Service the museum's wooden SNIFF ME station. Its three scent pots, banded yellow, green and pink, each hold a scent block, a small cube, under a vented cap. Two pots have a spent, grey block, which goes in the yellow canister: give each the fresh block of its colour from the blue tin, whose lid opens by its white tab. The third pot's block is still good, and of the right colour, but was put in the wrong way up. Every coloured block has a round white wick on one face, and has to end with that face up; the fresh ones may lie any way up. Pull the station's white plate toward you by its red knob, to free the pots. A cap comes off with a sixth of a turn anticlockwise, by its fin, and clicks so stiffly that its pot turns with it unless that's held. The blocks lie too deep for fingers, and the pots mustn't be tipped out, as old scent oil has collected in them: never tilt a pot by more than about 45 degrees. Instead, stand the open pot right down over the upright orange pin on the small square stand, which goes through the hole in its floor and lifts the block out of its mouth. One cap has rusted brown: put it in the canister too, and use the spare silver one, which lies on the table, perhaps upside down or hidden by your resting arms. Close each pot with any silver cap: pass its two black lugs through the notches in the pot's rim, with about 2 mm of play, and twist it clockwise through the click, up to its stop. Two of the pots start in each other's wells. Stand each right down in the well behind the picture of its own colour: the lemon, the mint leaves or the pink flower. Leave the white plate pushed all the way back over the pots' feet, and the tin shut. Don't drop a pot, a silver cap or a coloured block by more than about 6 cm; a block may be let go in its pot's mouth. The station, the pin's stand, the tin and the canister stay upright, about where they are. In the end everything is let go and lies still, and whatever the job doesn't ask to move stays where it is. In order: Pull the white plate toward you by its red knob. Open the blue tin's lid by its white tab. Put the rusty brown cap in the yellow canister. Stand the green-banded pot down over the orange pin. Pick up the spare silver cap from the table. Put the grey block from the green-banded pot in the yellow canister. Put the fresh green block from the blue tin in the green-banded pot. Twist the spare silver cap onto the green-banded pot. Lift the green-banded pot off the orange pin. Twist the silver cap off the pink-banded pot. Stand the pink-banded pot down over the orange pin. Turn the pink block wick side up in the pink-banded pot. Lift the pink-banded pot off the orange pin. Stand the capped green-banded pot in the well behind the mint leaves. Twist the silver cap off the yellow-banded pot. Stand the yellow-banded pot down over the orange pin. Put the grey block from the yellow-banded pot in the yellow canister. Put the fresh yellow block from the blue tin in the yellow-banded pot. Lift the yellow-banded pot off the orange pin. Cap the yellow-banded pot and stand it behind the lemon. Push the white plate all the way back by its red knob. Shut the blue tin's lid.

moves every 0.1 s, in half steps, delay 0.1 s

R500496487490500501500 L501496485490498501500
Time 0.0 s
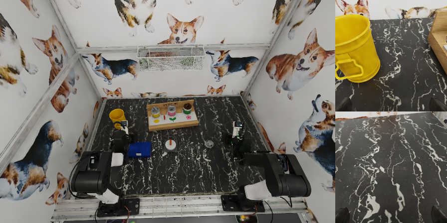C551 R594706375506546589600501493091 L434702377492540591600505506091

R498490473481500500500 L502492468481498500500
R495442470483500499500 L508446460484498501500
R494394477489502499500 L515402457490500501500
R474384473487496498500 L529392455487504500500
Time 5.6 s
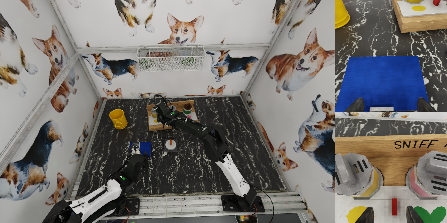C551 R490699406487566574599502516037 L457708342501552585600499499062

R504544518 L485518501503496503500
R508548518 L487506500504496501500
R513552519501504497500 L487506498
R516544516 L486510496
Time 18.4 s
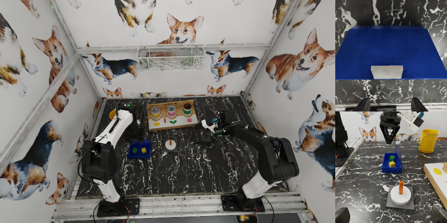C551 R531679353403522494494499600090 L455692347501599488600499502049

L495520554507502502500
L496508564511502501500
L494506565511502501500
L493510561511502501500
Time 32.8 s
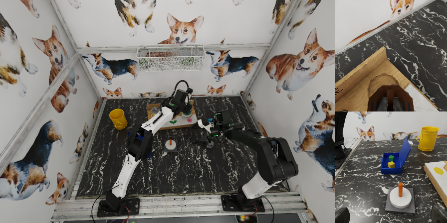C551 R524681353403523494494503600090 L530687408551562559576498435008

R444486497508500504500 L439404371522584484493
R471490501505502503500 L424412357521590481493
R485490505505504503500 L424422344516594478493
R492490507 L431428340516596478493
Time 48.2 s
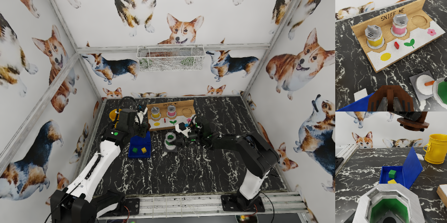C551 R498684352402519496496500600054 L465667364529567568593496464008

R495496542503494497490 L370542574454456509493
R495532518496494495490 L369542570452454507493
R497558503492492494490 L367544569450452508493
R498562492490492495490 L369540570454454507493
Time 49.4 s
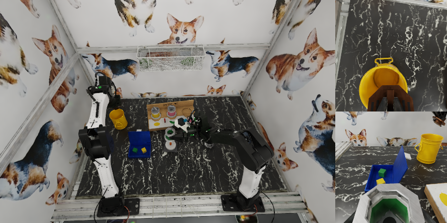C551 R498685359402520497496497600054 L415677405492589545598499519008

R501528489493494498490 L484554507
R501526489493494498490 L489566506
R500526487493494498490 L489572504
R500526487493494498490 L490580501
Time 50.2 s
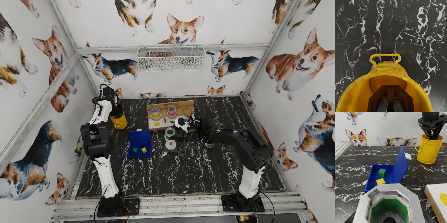C551 R498685359402520497496497600054 L414698404493591540598499519008

R501528489493494498490 L493512498
R501528489493494498490 L493502498
R501528489492494496490 L494500496
R501528489492494496490 L494502494
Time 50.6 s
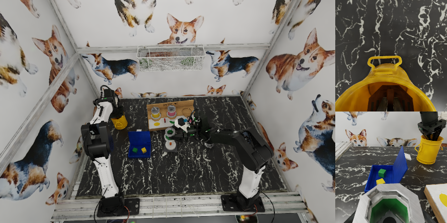C551 R498685359402520497496496600054 L414700404493591541598499519008

R501528489492494496490 L493504492
R501528489492496496490 L495504491
R501528489491496497490 L495504491
R501526489492496496490 L494504489
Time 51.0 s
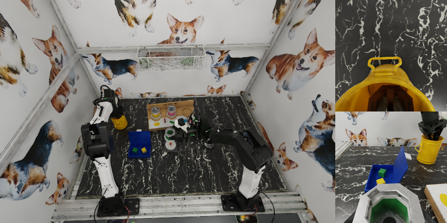C551 R498685359402520496496496600054 L414700405493591542598499519008

R501524489493496498490 L494504489
R501524489493496498490 L494504489
R501524489493496498490 L494504489
R499522492493496498490 L494504489
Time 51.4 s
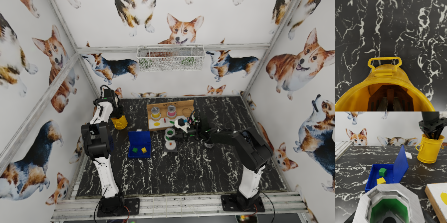C551 R498686359402520496496497600054 L414700405493591542598499519008

R499520492493496498490 L494504489
R499516492495496497490 L494504489
R500510494 L495504491
R500510494 L498504492
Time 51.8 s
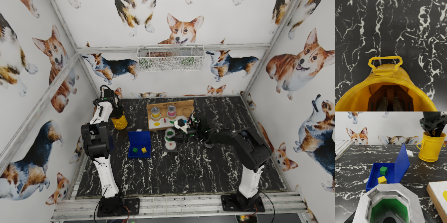C551 R498687359402521495495498600054 L413700404493591541598500518008

R500510494 L498502494
R500510494 L499502496
R500510494 L499502496
R500510494 L499502496
R500510494 L499502496
R501508496 L499502496
R501508496 L499500496
R501508496
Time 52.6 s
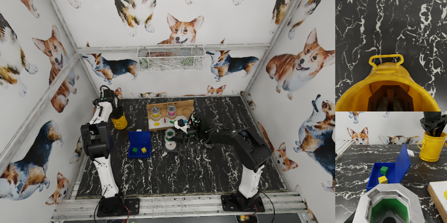C551 R498687358402521495494498600054 L413701404493591540598500518008

R499508496
R499508498
R501508497
R501508497
R501514497 L500498500500500500514
R501520497500498500490 L500498500500500500511
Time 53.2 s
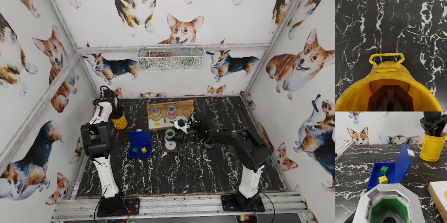C551 R498688358402521495494498600054 L413701403493591540598500518009

R499528498 L501498502500500500509
R499530498
R500532500503498501490 L503484489495500497500
R500530500 L505468477489500497500
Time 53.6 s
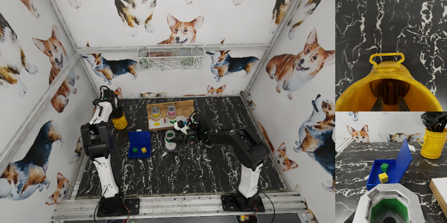C551 R498692358402521494494499600054 L413701403493592539598500518019

R500536500 L506436479491500497500
R499542498 L506412485493502498500
R500548500 L509394510506514498500
R500548500 L514390525515526499500
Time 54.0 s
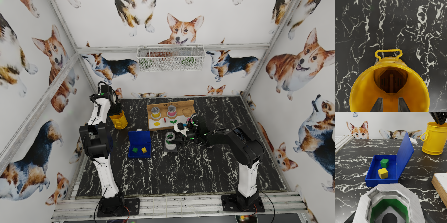C551 R498698358402521494494499600054 L413687403493591540598501517019

R501548497501500502490 L521430493513548496500
R501548497500500500490 L529474453508564493500
R501532497 L533510414501580491500
R502518499 L537498406511590490500
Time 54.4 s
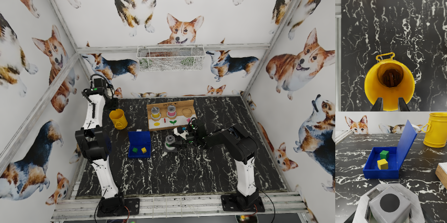C551 R498705358403522494493500600054 L414680396504591542600498494019

R502506499 L540482416522598489500
R501506497 L542480417525602488500
R501508497 L540486422526604489500
R501508497 L538494418525604492500
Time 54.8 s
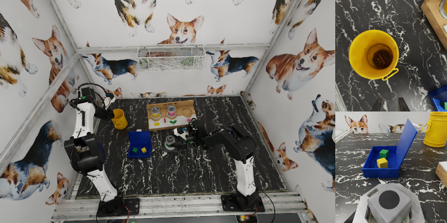C551 R498705358402521494493499600054 L415678383523587543591497458019

R501508497 L535496432520584491500
R501508497 L531494446516566491500
R501508497 L531492467511544490500
R501508497 L529492480507528489500
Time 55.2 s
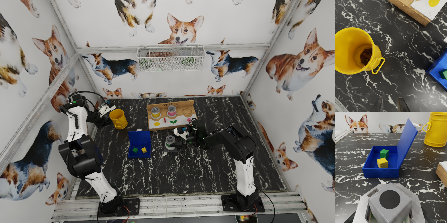C551 R498705358402521494493499600054 L415678374538584538568502427019

R500506500 L528492489505516488500
R500506500 L523494493503510489500
R500504500 L522494495503506489500
R502506499 L520494496501504489500
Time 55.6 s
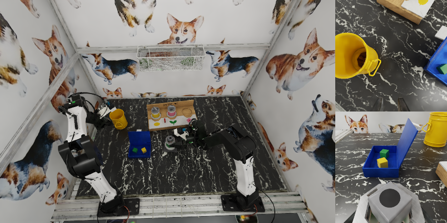C551 R498705358402521494493498600054 L416677373541583537564503423019

R502506499 L520494496500504487500
R502506499 L520494496500504487500
R500506500 L520494496501504489500
R500506500 L518494496501504489500
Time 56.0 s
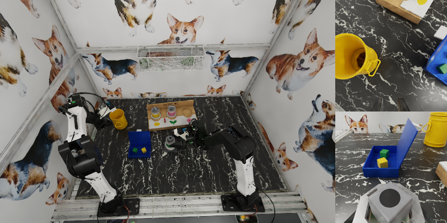C551 R498705358402521494493498600054 L416677373541583537563503423019

R500504500 L518494496501502489500
R500504500 L518494498501502489500
R500506500 L518494498501502489500
R500506500 L518494496500502487500
R500504500 L518494496501502489500
R502506499 L518494498501502489500
R502506499 L518494498501502489500
R500506500 L518494496501502489500
R500506500 L518494496501502489500
R500506500 L518494496501502489500
R500504500 L518494498501502489500
R500504500 L518494498501502489500
R500504500 L516496497501502489500
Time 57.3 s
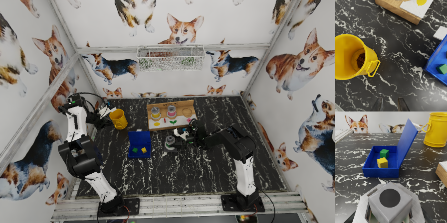C551 R498705358402521494493498600054 L416677373542583537563503423019

R500506500 L516496497499502490500
R500506500 L515496495499502492500
R500504500 L513496496499502492500
R500504500 L514498498499502492500
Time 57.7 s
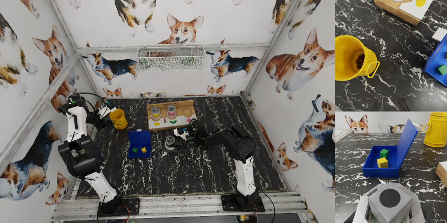C551 R498705358402521494493498600054 L417677373542583537563503422019

R502504499 L514496498499502492500
R502504499 L514496498499502492500
R500504500497500499527 L514496498499502492500
R500504500497500499527 L512496498499502492500
R500504500497500499519 L512496498499502492500
R500504500 L510498499500502494500
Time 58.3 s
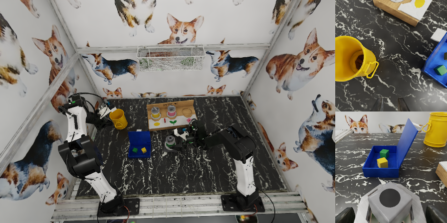C551 R498706358402521494493498600079 L417677372543582537563502422019

R500504500 L508498499
L508498499
L508498499
L508498499
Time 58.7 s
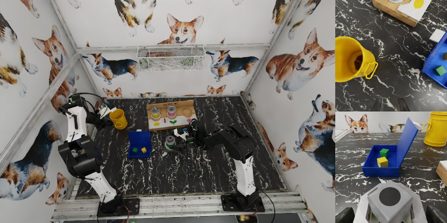C551 R498706358402521494493499600080 L418677372544582537563502422019

L506498500
L506498500
R522496491496496499500 L521500508503492497524
R545494483492492496500 L537502517506484498524
R573472499494500496500 L581506509506480498513
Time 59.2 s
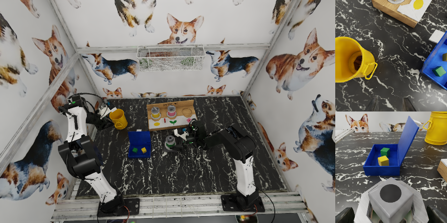C551 R500707358403522492493502600080 L419678372544582538565500424042

R591442515499508496500 L616506506506480498500
R593434520501526489505 L639508499506478498500
R588450513498538482505 L640510498506476500500
R605496499488556468500 L639514501506472500500
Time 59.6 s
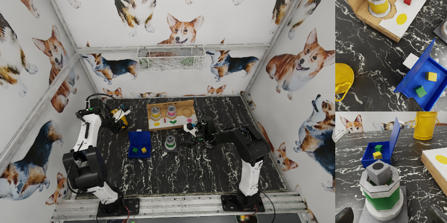C551 R514701362403525501502503600083 L440679368545581539566499425042

R623530498480572458500 L638516505506468498500
R644546502476584453500 L639516507508468498500
R657546510476592451500 L640514509508466498500
R652536514481592456500 L642512509510468497500
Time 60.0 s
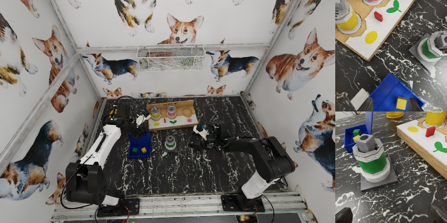C551 R535703360417546532540508591084 L471684361543581540569498428042

R649532512484590457500 L644510508510470497500
R628528513488578464500 L637510508511476494500
R607526513493566471500 L631514510509480495500
R575530509496548480500 L590528519507482496500
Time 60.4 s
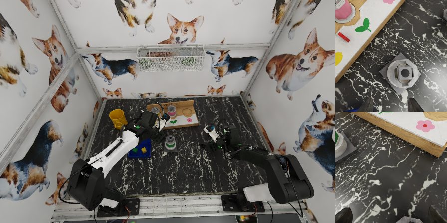C551 R552706362441560554569503572084 L493685357544580542570499429042

R551530507498534486500 L555530526508484498500
R530526507501524491500 L519528532510484497500
R517520513504518494500 L497536528508486499500
R509528508503512497500 L494536521505488503500
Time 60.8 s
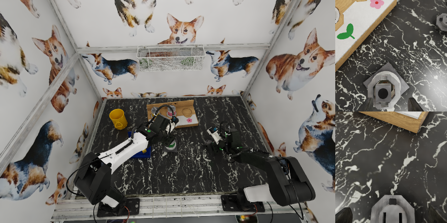C551 R560713361455567559580501560084 L502690356543579543572498431042

R504532501501508497500 L498524520505490503500
R501518502504506499500 L502510525506492500500
R499502504506504500500 L503508522506492500500
R499490509508504499500 L502510520504494501500
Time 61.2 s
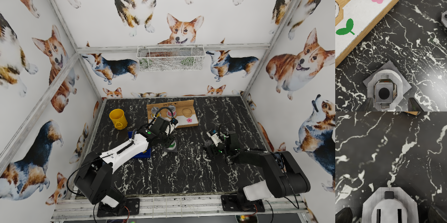C551 R560718360457569558581502558084 L501692356542580543573498432042

R499490509508504499500 L502512518504494501500
R500492506506504500500 L502512518503494501500
R500492506506504500500 L502512518503494501500
R501492504506504500500 L500512519503494503500
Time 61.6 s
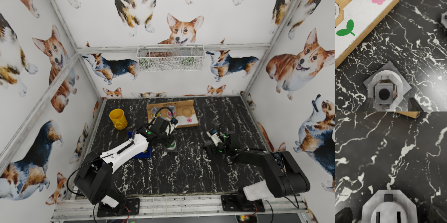C551 R560718361457568559581501558084 L501692356542579544573498432042

R501494504506504500500 L500512519505494503500
R501494504506504500500 L500512519505492503500
R501494504 L500512519504494501500
R501494504 L502512518503494501500
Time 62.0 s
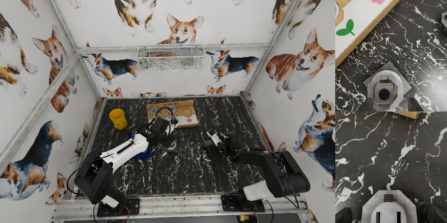C551 R560718361457568560581501558084 L501692356542579544573498432042

R501494504 L501512516503494501500
R501494504 L499512517503494503500
R501494502 L499512517503494503500
R499494503 L499512517503494503500
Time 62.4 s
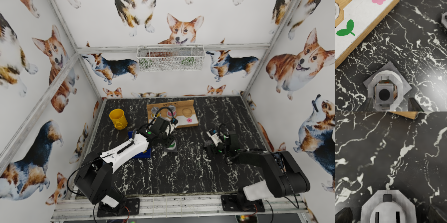C551 R560718361457568560582501557084 L501692356542579544573498432042

R499494503 L499512517503494501500
R499494503 L501512516503494501500
R501494504 L501508516504494501500
R501494502 L501504516504494501500
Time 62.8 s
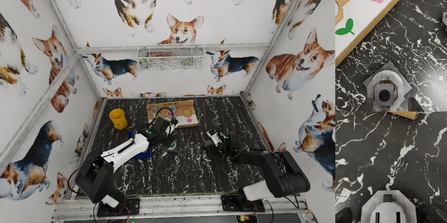C551 R560718361457567560582500557084 L501693356542580543573498432042

R501494502 L501504515504494501500
R501494502 L501506515504494501500
R501494502 L501506515504494501500
R501494502 L500506513
